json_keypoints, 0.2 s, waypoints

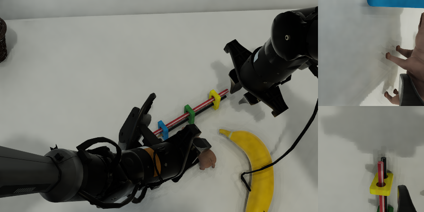R 346 -130 80, 22 15 -96, -80 -53 -27, 21. L 246 -45 42, 44 -68 -59, 33 -49 81, 31. Camera -2 5 587, 54 3 -84, 0 -100 -4
{"right": {"points": [319.1, -147.9, 195.2, 362.6, -119.3, 85.1, 329.4, -141.2, 74.0]}, "left": {"points": [193.2, 35.8, 112.6, 254.2, -57.7, 61.9, 237.4, -32.9, 21.2]}}

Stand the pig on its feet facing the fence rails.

{"right": {"points": [319.0, -148.0, 195.1, 362.8, -119.3, 85.2, 329.4, -141.2, 74.0]}, "left": {"points": [192.7, 36.4, 111.2, 251.7, -54.2, 55.5, 238.2, -34.5, 23.5]}}
